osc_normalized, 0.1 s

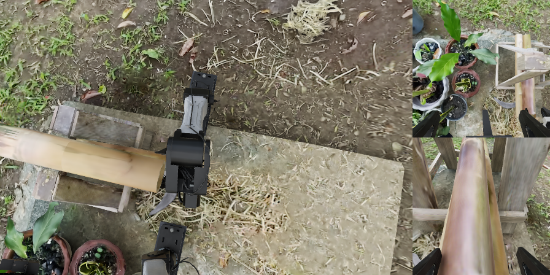R 113 -22 410, 84 -4 -55, 0 -100 7, 87. L 277 288 805, 47 -1 -88, -1 -100 0, 94. Camera -75 3 1472, 3 -15 -99, -98 -20 0

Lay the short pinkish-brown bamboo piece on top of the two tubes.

[-0.077, -0.002, 0.001, -0.060, 0.007, 0.021, -0.86, 0.000, 0.000, 0.000, 0.000, 0.000, 0.000, -1.00]
